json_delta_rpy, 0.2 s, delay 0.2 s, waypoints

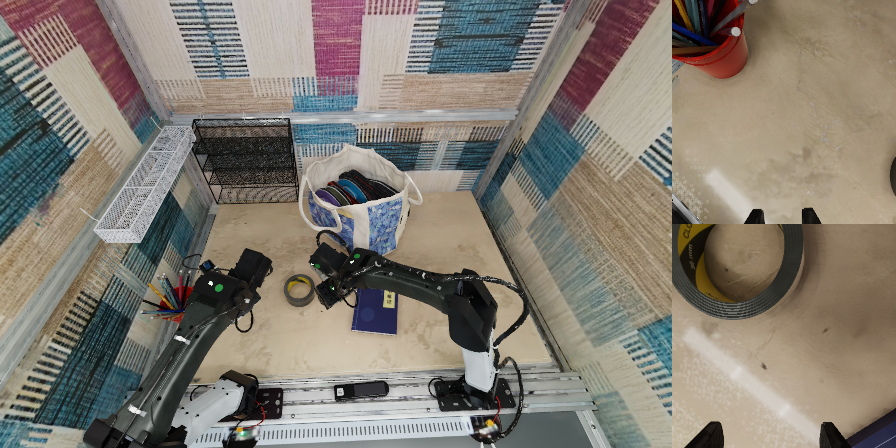R 253 76 94, 18 29 -94, 60 -79 -12, 52. L 190 319 199, 37 39 -84, 70 -71 -2, 20. Camera -133 66 869, 65 -2 -76, -4 -100 0

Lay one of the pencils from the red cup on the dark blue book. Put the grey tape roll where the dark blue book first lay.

{"right": {"position": {"x": 12.9, "y": 78.4, "z": 12.2}, "rotation": {"roll": 0.8, "pitch": -9.7, "yaw": 17.6}, "grip": 0.50}, "left": {"position": {"x": 6.1, "y": 58.1, "z": 8.7}, "rotation": {"roll": -1.8, "pitch": 1.0, "yaw": 16.8}}}
